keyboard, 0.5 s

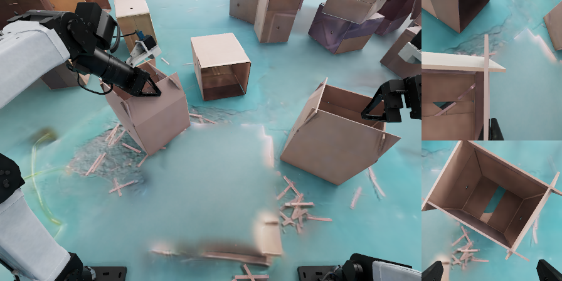R 345 261 239, -2 90 43, 100 2 0, 95. L -160 341 403, 57 78 27, 68 -26 -69, 3. Camera 554, -1 82 57, 100 2 0

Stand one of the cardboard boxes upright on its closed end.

L> r39 w1 x3
